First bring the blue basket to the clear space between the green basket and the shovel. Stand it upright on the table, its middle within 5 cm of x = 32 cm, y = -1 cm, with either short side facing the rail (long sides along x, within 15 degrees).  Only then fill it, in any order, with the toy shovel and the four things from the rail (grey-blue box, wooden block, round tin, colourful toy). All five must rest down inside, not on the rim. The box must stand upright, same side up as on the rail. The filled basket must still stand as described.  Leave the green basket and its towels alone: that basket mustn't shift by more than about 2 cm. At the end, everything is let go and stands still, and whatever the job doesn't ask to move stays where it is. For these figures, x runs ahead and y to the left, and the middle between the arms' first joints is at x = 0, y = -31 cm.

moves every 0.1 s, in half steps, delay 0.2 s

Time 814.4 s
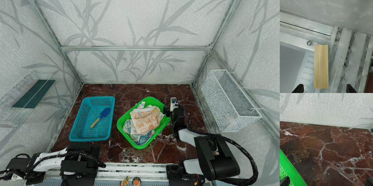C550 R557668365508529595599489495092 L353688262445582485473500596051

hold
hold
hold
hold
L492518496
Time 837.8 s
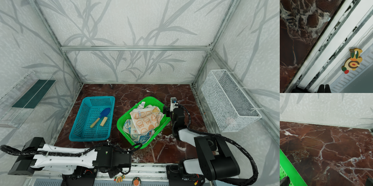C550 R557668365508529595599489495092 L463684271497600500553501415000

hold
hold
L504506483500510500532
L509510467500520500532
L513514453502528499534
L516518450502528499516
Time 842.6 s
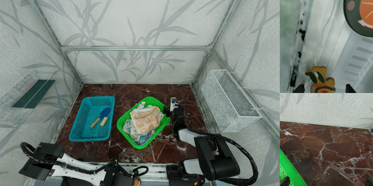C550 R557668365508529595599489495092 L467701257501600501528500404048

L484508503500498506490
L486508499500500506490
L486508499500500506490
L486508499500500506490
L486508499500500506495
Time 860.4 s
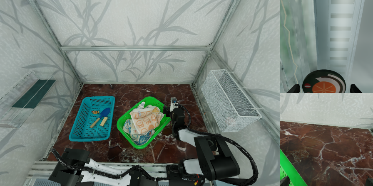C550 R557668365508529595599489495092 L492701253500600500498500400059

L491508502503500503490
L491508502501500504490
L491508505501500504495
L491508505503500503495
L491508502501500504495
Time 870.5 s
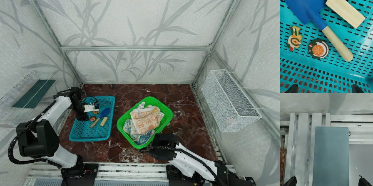C550 R610688252556583500498501400075 L404675346503599511534509406065

R508518491497506497500 L489476441504440486500
R504516492496506498500 L489482444503440485500
R500514494497506500492 L489488444503440485500
R496516495498506501492 L488494445501442483500
R495518497498506501484 L486496446504442483500
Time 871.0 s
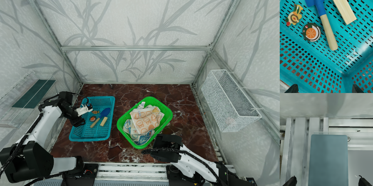C550 R613689251558581499498500400073 L401668335505598520565512425065

R495516497498504501484 L483498449504442483500
R495514497498504501484 L482502447504442483500
R499504496498502501484 L480504449504444483500
R500500497499502498484 L477508448504444483500
R500500500500500500484 L480508451504446483500
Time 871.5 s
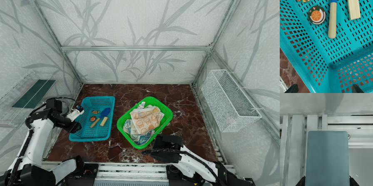C550 R612691251557582497496500400046 L397664324504596529588510454065

R500500500500500500484 L487508469502462487500
R500500500500500500492 L491510474502468487500
R500500500500500500492 L491512476501470489500
R500500500500500500492 L488512473501470489500
L490508479502476490500
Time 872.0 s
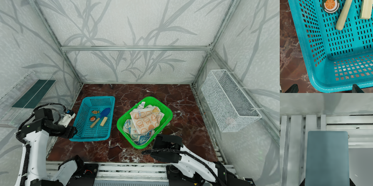C550 R612691251557582497495499400042 L393664315501594535598506481065

L493508482501480492500
L494510487501482492500
L494510487501482492500
L494512487499482490500
L494510487501484492500
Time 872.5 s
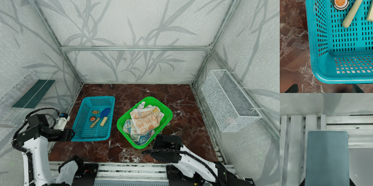C550 R612691251557582497495499400042 L391663311498592538600504496065

L496510493499488493500
L499510498498494494500
L500510503498498494500
L500510503
L500510503
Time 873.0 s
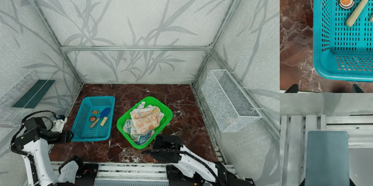C550 R612691251557582497495499400042 L390663308496592539600502504065

L500510503
L497508503
L497506503
L497502503
hold
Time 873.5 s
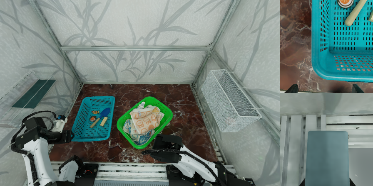C550 R612691251557582497495499400042 L390664308498592538600500504065

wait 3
R501480504499498498490
R504462507499496498490
R505442530498488491490
R507426546498482486490
R509422563499474477490
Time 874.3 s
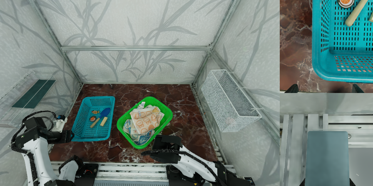C550 R612691252557582498497499400042 L390665309499592538600500504065

R501430570502472477490
R490440571503468482490
R481442574503466485490
R470442567500460487490
R462442563499456490490
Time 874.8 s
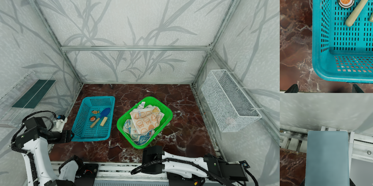C550 R612681266566574511520497402042 L390665309498592538600500504065

R451448554497454497490
R444452555495448504490
R437454556495444507490
R433454557495442510490
R428458558498442513490
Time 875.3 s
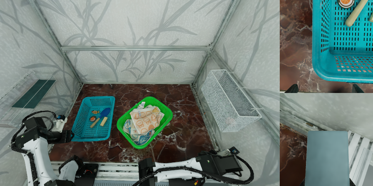C550 R604674277562574528546495411042 L390665309499592538600500504065

R426460557497442515490
R424462556499442517490
R424460556500444518490
R423458554501448517490
R421458556500450516490
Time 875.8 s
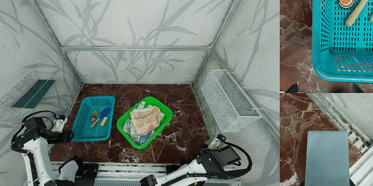C550 R592668288542579544576496435042 L390665309499592538600500504065

R422456550502456514490
R428458542499464514490
R434456537499472511490
R437456537499474508490
R436454536501476507490
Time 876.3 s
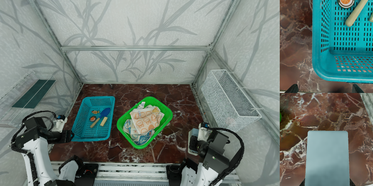C550 R575662300513583555596504472042 L390665309498592538600500504065

R440452535502480506490
R439450536505484506490
R438450539507484505490
R435448541510486505490
R434446543512486505490
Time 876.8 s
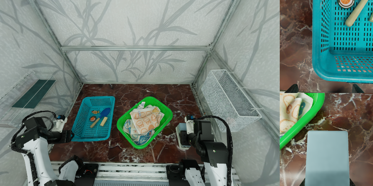C550 R559657306494585553600508499042 L390665309498592538600500504065

R432444544514486504490
R431444542514486504490
R427446543514486504490
R424448543514486504490
R423448542514486504490
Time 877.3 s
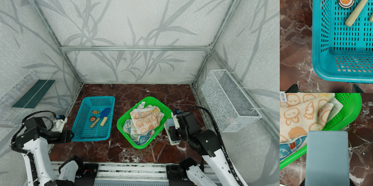C550 R543652311483585550598509519042 L390665309498592538600500504065

R420448541515488503490
R419448540517488504490
R417452538517486504490
R417452538515486506490
R416452540514486504490
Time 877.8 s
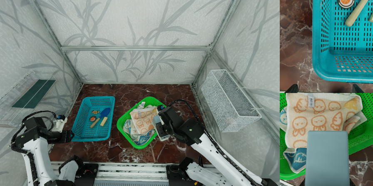C550 R526650316477586546594507534042 L390665309498592538600500504065

R413456539514486504490
R410458536514486504490
R410460536514486504490
R409458535514486504490
R410460536514484507490
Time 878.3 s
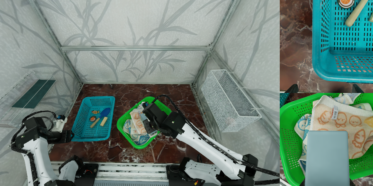C550 R509648320472585544588504547042 L390665309498592538600500504065

R409462535514484507490
R409462535514482507490
R404462531512480508490
R402462530512480508490
R401464528511480509490
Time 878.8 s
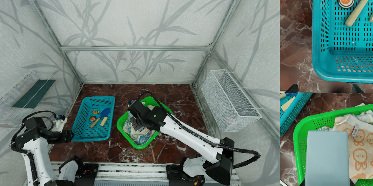C550 R491647325468585542583503556042 L390665309498592538600500504065

R401464526509478511490
R400466524509478514490
R399466523509476514490
R397466521509476514490
R397466521507474515490
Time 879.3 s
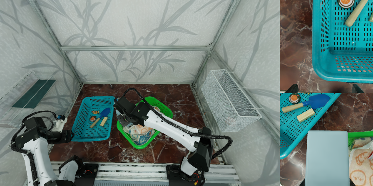C550 R473646329462584540576503565042 L390665309498592538600500504065

R397468521509474516490
R399470520509472516490
R396472517509470516490
R395474515508468519490
R394476514508468519490
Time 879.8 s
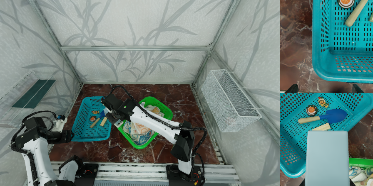C550 R455646333454581535566505575042 L390665309498592538600500504065

R397482511510464518490
R396486509510462518490
R402498504511458517490
R405506499512456514490
R416520490512452511490
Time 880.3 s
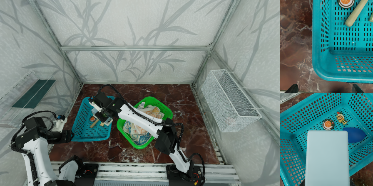C550 R437650336444578527551507586042 L390665309498592538600500504065

R422526485513450510490
R438538476512448505490
R444542474512448505490
R456544472512450505490
R461546470512452505490
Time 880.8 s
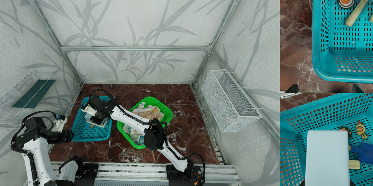C550 R424662334439578514528504596042 L390665309498592538600500504065

R470550470511456504490
R477562470508458501490
R481550477504470499490
R486550480502476499490
R487542485500480500490
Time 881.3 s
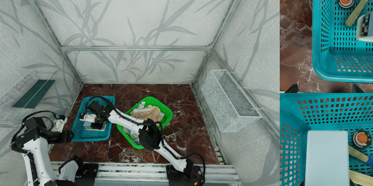C550 R420675329440580503504499600042 L390665309498592538600500504065

R488536486500482503490
R488524489500484503490
R491526489497488503490
R491524489497490503490
R489520491497490503490
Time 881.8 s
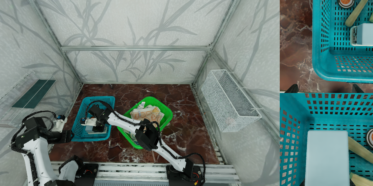C550 R420684328443582499496498600042 L390665309498592538600500504065

R489520491497492503490
R491518492497492503490
R489514491497492503490
R491514492497492503490
R491516492497492503490
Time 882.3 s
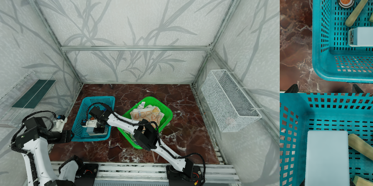C550 R420689327445583498495499600042 L390665309498592538600500504065

R491512492495494504490
R494506492497494503490
R494506492497494503490
R495506491497494503490
R495506491497494503490
